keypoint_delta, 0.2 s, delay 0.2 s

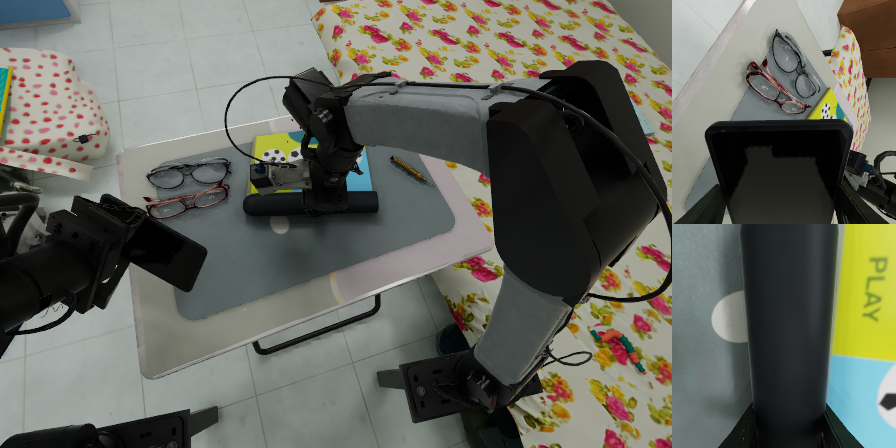R 14 546 283, -18 98 -2, -8 0 100, 40. L -227 441 164, 23 72 65, 40 -68 61, 75. Camera 569, 9 91 40, 100 -10 0

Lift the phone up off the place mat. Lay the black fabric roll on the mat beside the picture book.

R500502501501499464496498539 L500499500483529475516472526
